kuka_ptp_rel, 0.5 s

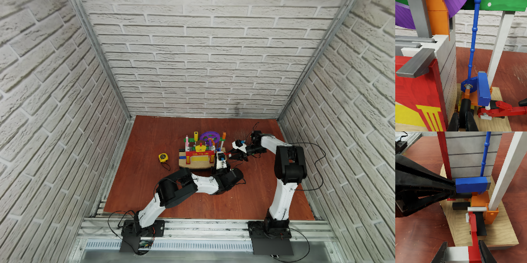R joints 1 119 80 -56 -64 -95, 365 -148 95, -5 90 -44, 100 5 -2, 33. L joints -66 125 75 14 -72 -37, 339 -64 106, 97 16 -20, 16 -99 2, 8. Camera -107 56 915, 62 -1 -79, 1 -100 2

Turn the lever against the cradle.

R: PTP_REL {A1 1.69, A2 -1.87, A3 -0.43, A4 2.13, A5 0.16, A6 3.80}
R: GRIP(30.6)
L: PTP_REL {A1 0.01, A2 -0.63, A3 -0.15, A4 0.05, A5 0.04, A6 0.57}
L: GRIP(8.0)
